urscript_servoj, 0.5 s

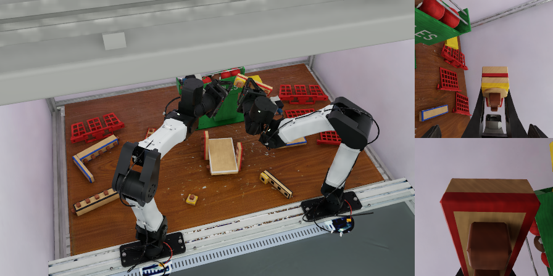R joints 51 89 46 56 62 96, 361 -109 294, 97 -22 11, 17 26 -95, 31. L joints -38 81 61 9 16 -69, 332 -18 305, 56 -81 -19, -15 -32 94, 70. Camera -598 311 1164, 65 -19 -74, -27 -96 1
servoj([0.8964, 1.5450, 0.7998, 0.9739, 1.0814, 1.6744]) # right
rq_move(168) # right
servoj([-0.6675, 1.4183, 1.0720, 0.1495, 0.2862, -1.2031]) # left
rq_move(57) # left

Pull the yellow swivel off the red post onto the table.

servoj([0.9031, 1.5758, 0.7906, 1.0261, 1.0790, 1.6797]) # right
rq_move(255) # right
rq_move(55) # left
